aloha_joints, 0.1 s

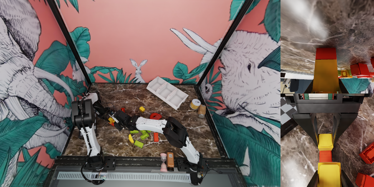R joints 65 128 97 -15 6 3, 265 225 86, 38 58 -72, 85 -53 3, 31. L joints 11 120 83 -78 26 -43, 295 285 57, -30 -51 -81, 87 -49 -1, 31. Camera -113 53 894, 63 0 -77, 1 -100 1
[0.190, 2.088, 1.442, -1.365, 0.454, -0.759, 0.34, 1.135, 2.239, 1.689, -0.254, 0.113, 0.060, 0.33]

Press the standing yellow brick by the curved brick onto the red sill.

[0.190, 2.088, 1.442, -1.365, 0.454, -0.759, 0.00, 1.135, 2.271, 1.736, -0.272, 0.114, 0.045, 0.00]
